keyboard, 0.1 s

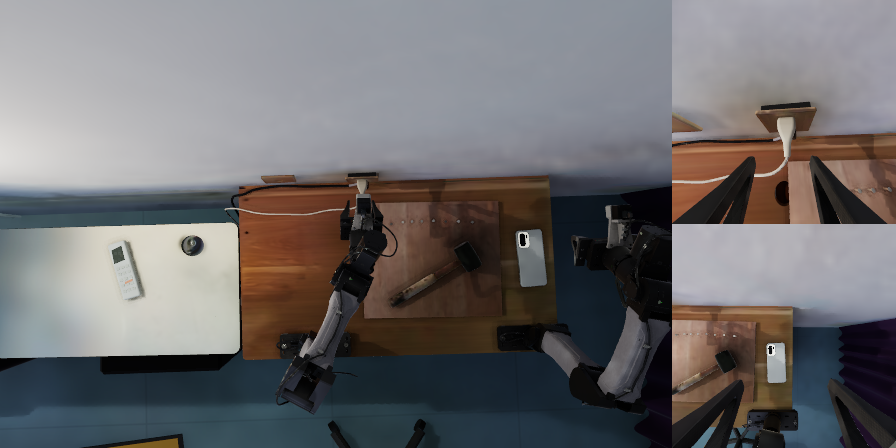R 591 1141 24, -1 89 45, 100 -1 4, 92. L 62 1283 113, 1 53 85, 100 0 -2, 58. Camera 1450, 0 100 5, 100 0 0

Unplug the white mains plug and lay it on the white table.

L> x1
